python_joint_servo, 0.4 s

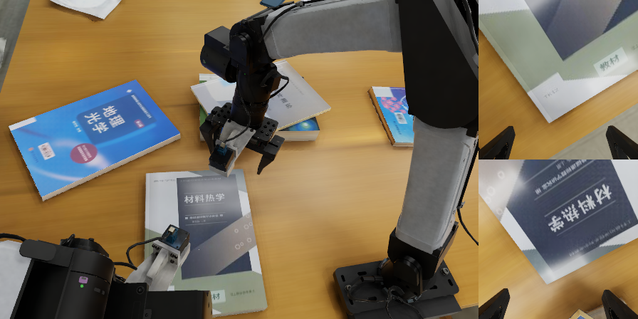R joints 36 112 79 -61 -11 -110, 257 -85 61, -16 12 -98, 57 82 0, 95. L joints -100 78 41 -46 -14 -64, 3 80 59, 22 -16 -96, -58 -82 0, 95. Camera -112 28 567, 58 -18 -80, -18 -98 9
right.servo_j([0.620, 1.947, 1.378, -1.069, -0.190, -1.920])
right.gripper.move(0.095)
left.servo_j([-1.740, 1.353, 0.714, -0.810, -0.241, -1.117])
left.gripper.move(0.095)

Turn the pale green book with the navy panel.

right.servo_j([0.608, 1.992, 1.340, -0.994, -0.189, -1.925])
left.servo_j([-1.738, 1.379, 0.637, -0.703, -0.238, -1.114])
